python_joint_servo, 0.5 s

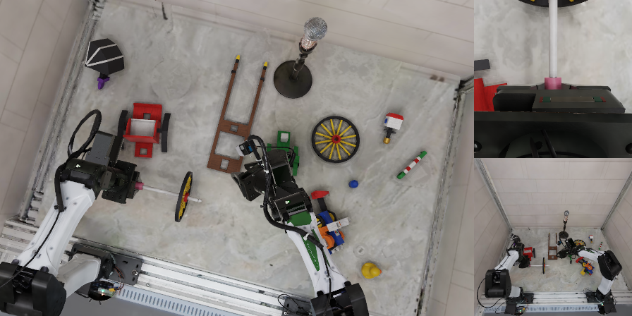R joints 32 105 67 -18 -26 0, 336 -1 92, 19 64 -74, -70 62 36, 44. L joints 1 82 54 -60 15 -91, 234 264 90, 2 -26 -97, -100 -1 -1, 20. Camera 236 -15 1139, 13 3 -99, 24 -97 0
right.servo_j([0.563, 1.834, 1.168, -0.306, -0.458, -0.008])
right.gripper.move(0.044)
left.servo_j([0.012, 1.434, 0.937, -1.051, 0.260, -1.585])
left.gripper.move(0.020)

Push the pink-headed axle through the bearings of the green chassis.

right.servo_j([0.505, 1.885, 1.389, -0.540, 0.100, 0.281])
right.gripper.move(0.038)
left.gripper.move(0.006)
